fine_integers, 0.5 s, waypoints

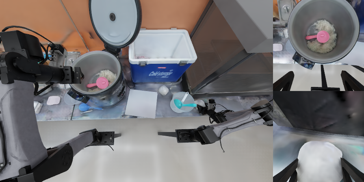R 246 -548 30, 81 13 -58, 15 -99 0, 75. L 278 358 494, 47 2 -88, 2 -100 -1, 92. Camera 30 67 882, 40 -2 -92, -3 -100 1
24573,-54837,3029,-27176,-2076,-14109,7477,27847,35759,49430,-30309,-183,-7612,9200

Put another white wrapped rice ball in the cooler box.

24348,-54324,9034,-27325,-2163,-13686,7300,27839,35750,49443,-30311,-181,-7618,9200
